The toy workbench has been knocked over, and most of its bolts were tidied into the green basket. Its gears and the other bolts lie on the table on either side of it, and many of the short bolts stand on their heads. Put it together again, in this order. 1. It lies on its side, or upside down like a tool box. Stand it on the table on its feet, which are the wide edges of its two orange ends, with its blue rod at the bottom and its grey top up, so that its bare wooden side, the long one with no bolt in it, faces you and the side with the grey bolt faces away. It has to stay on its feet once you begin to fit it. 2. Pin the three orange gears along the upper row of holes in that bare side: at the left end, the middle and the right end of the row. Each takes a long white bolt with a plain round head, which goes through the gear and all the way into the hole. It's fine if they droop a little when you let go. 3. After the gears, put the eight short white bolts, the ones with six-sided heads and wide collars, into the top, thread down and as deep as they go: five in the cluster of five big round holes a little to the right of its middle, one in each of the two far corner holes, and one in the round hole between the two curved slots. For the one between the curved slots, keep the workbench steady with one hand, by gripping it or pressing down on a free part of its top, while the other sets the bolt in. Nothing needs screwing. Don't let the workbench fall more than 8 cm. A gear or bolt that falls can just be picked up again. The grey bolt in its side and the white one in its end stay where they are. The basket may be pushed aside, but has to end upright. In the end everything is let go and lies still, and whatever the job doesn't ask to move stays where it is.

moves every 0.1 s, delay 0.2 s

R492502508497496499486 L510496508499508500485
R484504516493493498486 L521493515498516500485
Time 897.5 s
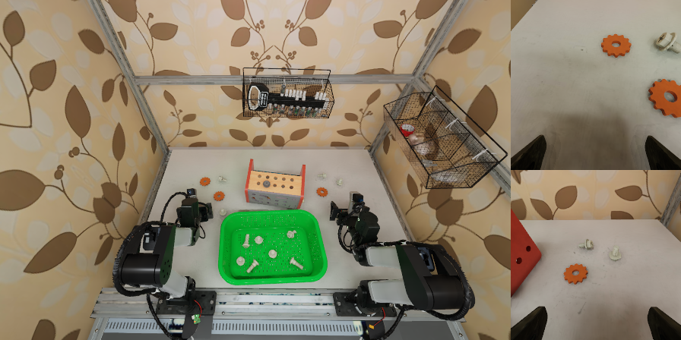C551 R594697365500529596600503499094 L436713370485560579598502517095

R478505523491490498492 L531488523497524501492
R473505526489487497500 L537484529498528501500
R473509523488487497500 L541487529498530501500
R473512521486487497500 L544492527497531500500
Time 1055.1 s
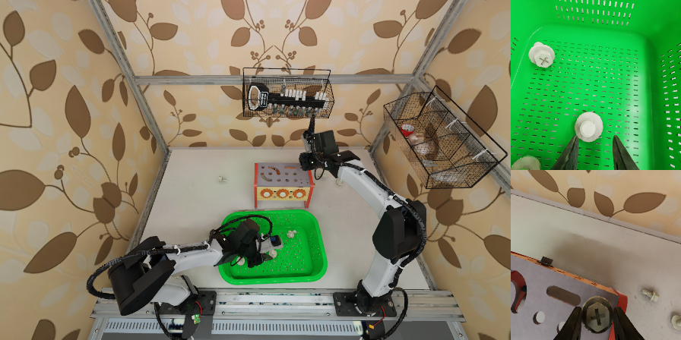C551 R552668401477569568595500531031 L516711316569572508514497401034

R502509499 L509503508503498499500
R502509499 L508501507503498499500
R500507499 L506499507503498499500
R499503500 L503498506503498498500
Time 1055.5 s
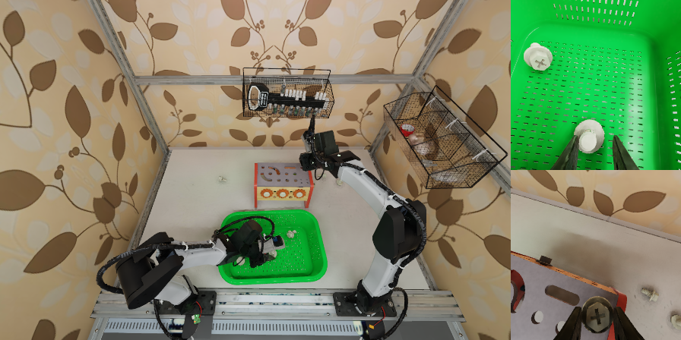C551 R552669400478570568595500531031 L518713316569572508514497401034

L502498505503498499500
R499498501 L501499505503498499500
L500500504
L500500503
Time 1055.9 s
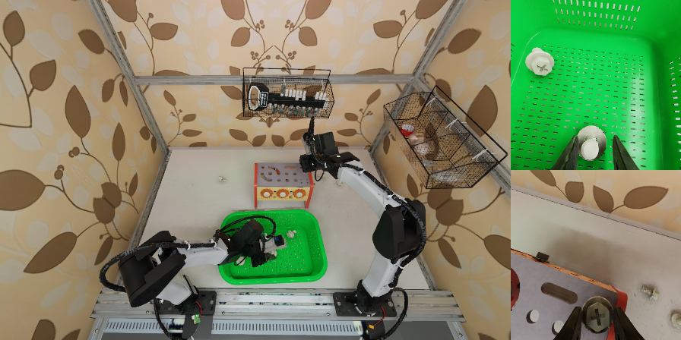C551 R553670400478571567595500532031 L519712317569572509515498401034

L499501502
L498502500
L498503499
L497503498
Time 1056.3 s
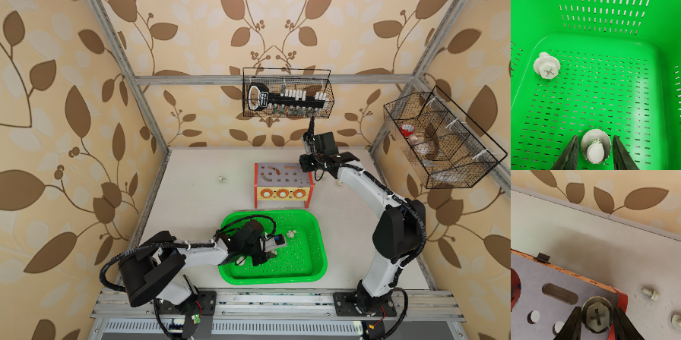C551 R552670400477570567595500532031 L520712318570571512516500401034

L497503498
L497503498
L498502498
hold
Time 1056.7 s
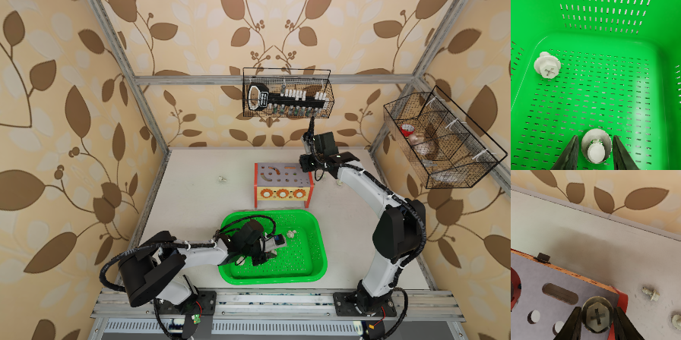C551 R552670400477570567595500532031 L520712318570571512516501401034

hold
hold
hold
hold
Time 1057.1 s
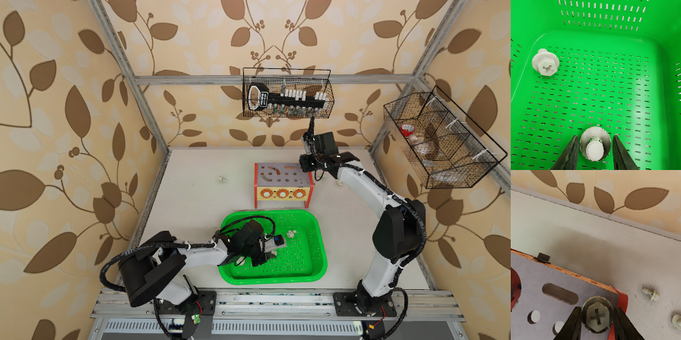C551 R552670400477570567595500532031 L519712318569571512516500401034

R498503499 L500499500500500500466
R496507499 L500500500500500500466
R497509499 L500499500500500500487
R498509499 L500499500500500500490
R499509500 L500500500500500500490
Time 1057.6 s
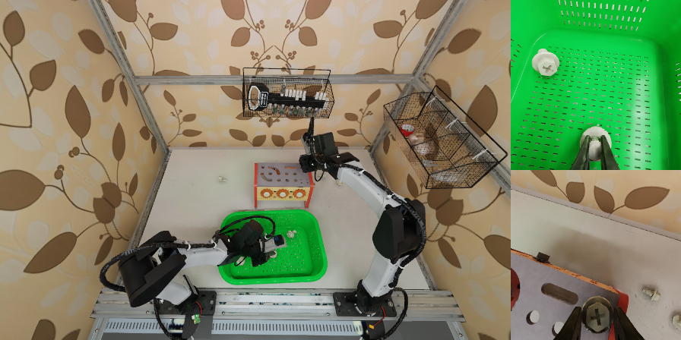C551 R552671400477571567595500532031 L519712318569571512516500401011

R498508501 L500500500500500500490
R498508501
R498507501
R498509501
